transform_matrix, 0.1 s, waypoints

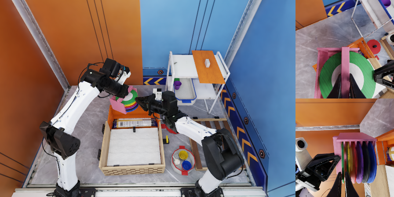R 385 1 275, 49 86 -10, -8 -7 -99, 7. L 418 65 290, 44 -34 -83, -49 -87 10, 14. Camera -140 -52 891, 65 0 -76, -1 -100 -1
right matrix: 0.866 -0.082 0.493 0.385 -0.498 -0.070 0.864 0.001 -0.036 -0.994 -0.101 0.275; gripper: 0.007
left matrix: 0.753 -0.486 0.444 0.418 -0.359 -0.869 -0.342 0.065 0.552 0.098 -0.828 0.290; gripper: 0.014

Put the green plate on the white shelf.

right matrix: 0.860 -0.076 0.504 0.383 -0.509 -0.072 0.858 0.004 -0.029 -0.995 -0.100 0.275
left matrix: 0.750 -0.489 0.445 0.419 -0.358 -0.866 -0.350 0.065 0.557 0.103 -0.824 0.290; gripper: 0.000
